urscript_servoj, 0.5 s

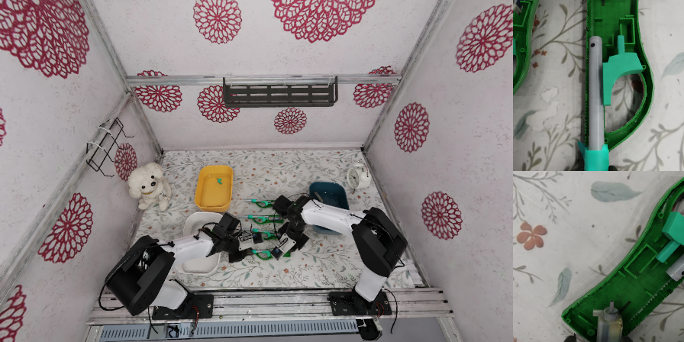R joints 43 102 66 -56 -15 -93, 187 -73 35, -20 14 -97, 70 71 -5, 26. L joints -36 82 31 -11 28 42, 180 75 18, 4 -61 -79, -100 -8 1, 12. Camera -121 56 880, 64 -1 -77, -2 -100 0
servoj([0.7575, 1.7830, 1.1560, -0.9832, -0.2601, -1.6165]) # right
rq_move(184) # right
servoj([-0.6336, 1.4250, 0.5483, -0.1982, 0.4838, 0.7340]) # left
rq_move(222) # left

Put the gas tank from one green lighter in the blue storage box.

servoj([0.7668, 1.7932, 1.1226, -0.9060, -0.2374, -1.5881]) # right
rq_move(181) # right
rq_move(235) # left
